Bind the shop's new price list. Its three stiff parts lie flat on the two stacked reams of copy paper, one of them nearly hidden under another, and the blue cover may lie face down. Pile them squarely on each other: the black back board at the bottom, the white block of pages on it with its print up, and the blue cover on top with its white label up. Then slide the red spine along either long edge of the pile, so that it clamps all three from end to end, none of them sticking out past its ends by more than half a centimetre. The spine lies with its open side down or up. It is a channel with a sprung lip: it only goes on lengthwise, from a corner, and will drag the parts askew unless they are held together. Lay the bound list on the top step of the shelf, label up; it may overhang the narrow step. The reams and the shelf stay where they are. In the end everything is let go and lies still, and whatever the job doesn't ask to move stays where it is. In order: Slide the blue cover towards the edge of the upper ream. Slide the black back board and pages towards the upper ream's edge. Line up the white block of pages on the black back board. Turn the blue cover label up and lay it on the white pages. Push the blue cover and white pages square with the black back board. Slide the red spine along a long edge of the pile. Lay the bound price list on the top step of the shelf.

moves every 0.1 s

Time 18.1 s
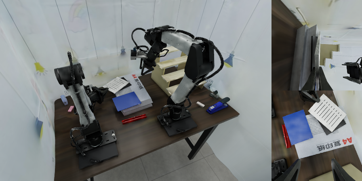C543 R509619415451587497492499600060 L455653413559514580508401511006

L497489504499503499494
L496492507500510498494
L496497508500517497495
L496502505502523496495
L497507500503527494495
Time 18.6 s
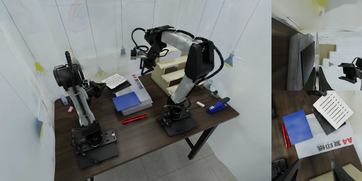C543 R509619415451587497492499600060 L451649420566511574508401508006

L501510493502524493495
L504507488502521494495
L506502486503516495495
L505501487503512497495
L504502488502509497495
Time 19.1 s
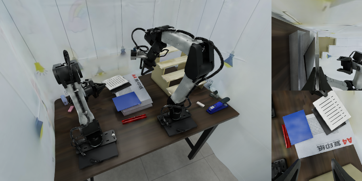C543 R509619415451587497492499600060 L451650420577508563505400506006

L503502490502507497495
L502501491502506498495
L501501492502506498495
L501500493502505498495
L502500494501504498495
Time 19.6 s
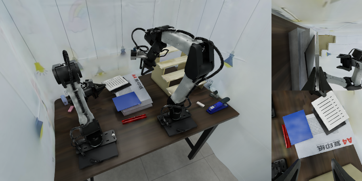C543 R509619415451587497492499600060 L451651419579506560503400505006

L502501495501503499495
L502499497
hold
hold
hold
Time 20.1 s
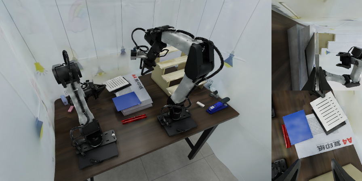C543 R509619415451587497492499600060 L452651418581505558502400505006

hold
hold
L500502499
L500505497
L501508496500501500495
L501512495
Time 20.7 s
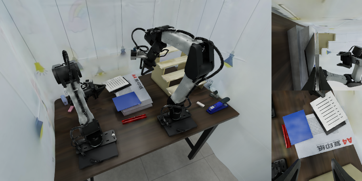C543 R509619415451587497492499600060 L451651418581505559504400502006

L502515495
L502514496497500498495
L502511497497500498495
L501506497498500499527
L501506497497500498527
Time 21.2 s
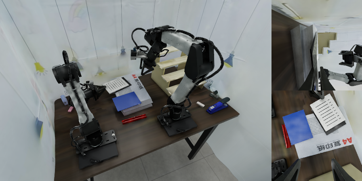C543 R509619415451587497492499600060 L451654417581504558505400501021

L501506497496500498520
L501506497496500498500
L501506498495500498500
L501505498496500498500
L497502497497497499500
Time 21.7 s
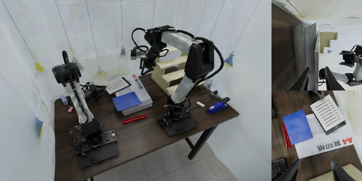C543 R509619415451587497492499600060 L452655416582505558503400503031

L493499496498494500500
L490497488498490502509
L489493483498486504509
L496486478499488506505
L504484475499492508500
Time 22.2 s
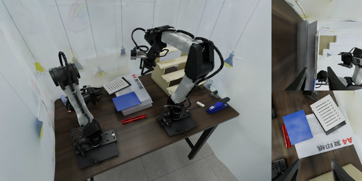C543 R509619415451587497492499600060 L449653409575507566503400507039

L512487472498496507500
L517493467495499506500
L520502463493500503500
L523506460492501502500
L525509458493502500500
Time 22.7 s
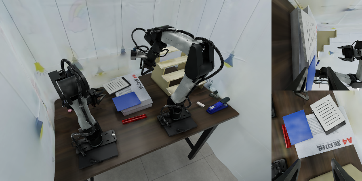C543 R509619415451587497492499600060 L454648398574512566511401506039

L526510456494503500500
L527511457495504499500
L528509458497505499500
L528509466498507499500
L527510472498508498500
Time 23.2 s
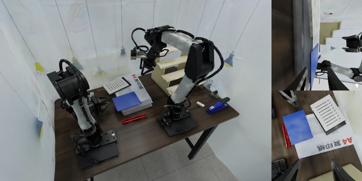C543 R509619415451587497492499600060 L462652386577513563511401508039

L522507480499507499500
L518506484499506499500
L514503489499505499500
L510502492497504498500
L509501493497503498500
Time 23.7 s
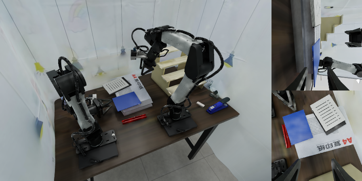C543 R509619415451587497492499600060 L465654383579513560512401505039

L508500493496502498500
L507500494496502498500
L507500494496502498500
L506499495496502498500
L504499496497501498500
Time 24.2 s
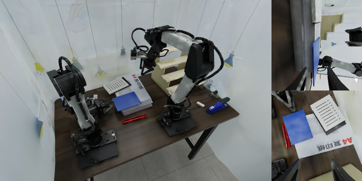C543 R509619415451587497492499600060 L466654382580513559511401507039

L503500497
L501500498
hold
hold
hold
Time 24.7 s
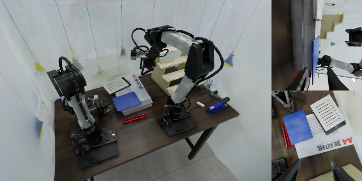C543 R509619415451587497492499600060 L467654381580513558509401509039

L499500502
L499500502
L499500502
L499501501
hold
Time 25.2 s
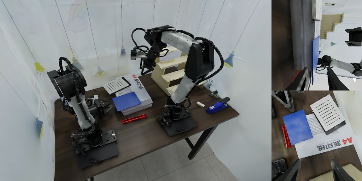C543 R509619415451587497492499600060 L467653381580513558510401508039

hold
hold
hold
L503501502500504500500
L507501503500507500500
L514501507500514500500
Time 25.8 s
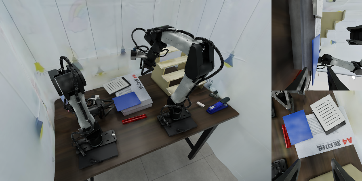C543 R509619415451587497492499600060 L469654381584513553510401508039

L517500510501518501500
L514500510500514500500
L508500508500509500500
L503500504499503500460
L500500504499501500460
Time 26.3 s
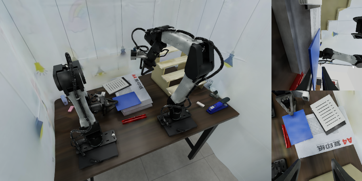C543 R509619415451587497492499600060 L474654383591513540512401505011

L499499503499500499482
L498500502
L498500502
L499500502
L499495502
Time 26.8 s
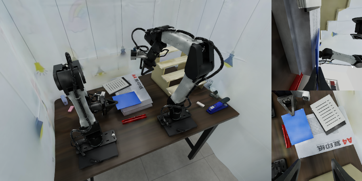C543 R509619415451587497492499600060 L474654383591512540511401505003

L499490501
L498477502503500502497
L498465503507500504497
L494459507522501511497
L491458511534501515498
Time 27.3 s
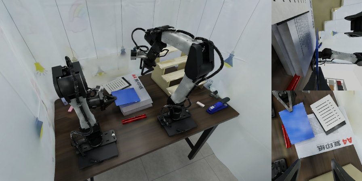C543 R509619415451587497492499600060 L473645386590515540520402492003

L487463514546502521498
L485466516554502525498
L482469518560502529498
L482471520564502531498
L481476522566503534498
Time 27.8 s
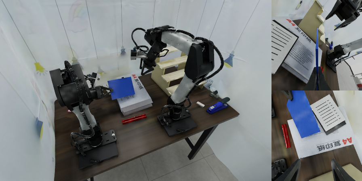C543 R509619415451587497492499600060 L467635392587516546545436438003

L480479524569503536498
L479483526571503538498
L478486527572503540498
L478491526572503541498
L479497524571503541498
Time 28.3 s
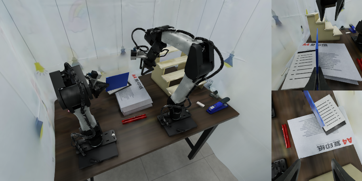C543 R509619415451587497492499600060 L460632401582515555552520417003

L480503523570503542498
L479507524570503543498
L478511524569503544498
L478511523569503546498
L482510519562503541498
